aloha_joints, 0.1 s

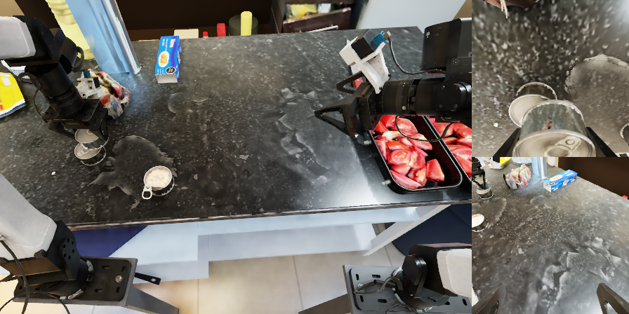R joints 4 69 45 -21 -41 -32, 308 -174 197, 49 70 -52, 82 -58 -2, 93. L joints 10 102 71 -61 0 10, 303 360 72, -3 0 -100, -1 -100 0, 64. Camera -80 -1 562, 56 3 -83, 3 -100 -1
[0.169, 1.778, 1.242, -1.069, 0.005, 0.172, 0.67, 0.076, 1.196, 0.791, -0.363, -0.723, -0.558, 0.99]

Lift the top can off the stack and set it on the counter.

[0.044, 1.777, 1.298, -1.115, 0.012, -0.044, 0.24, 0.076, 1.196, 0.791, -0.363, -0.723, -0.558, 1.00]
